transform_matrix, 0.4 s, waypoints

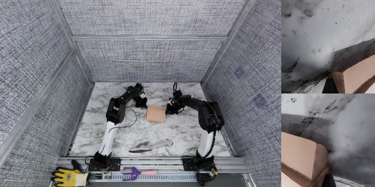R 371 -142 17, 4 49 -87, -11 -86 -49, 0. L 431 24 19, -9 -55 -83, -9 -83 56, 0. Camera -124 72 881, 64 0 -77, 0 -100 0
right matrix: 0.993 -0.111 0.045 0.371 -0.119 -0.862 0.492 -0.142 -0.016 -0.494 -0.869 0.017; gripper: 0.000
left matrix: 0.992 -0.085 -0.092 0.431 -0.122 -0.825 -0.551 0.024 -0.029 0.558 -0.829 0.019; gripper: 0.000

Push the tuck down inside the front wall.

right matrix: 0.993 -0.110 0.047 0.371 -0.119 -0.862 0.494 -0.142 -0.014 -0.496 -0.868 0.018
left matrix: 0.992 -0.089 -0.091 0.431 -0.125 -0.823 -0.555 0.020 -0.026 0.561 -0.827 0.019
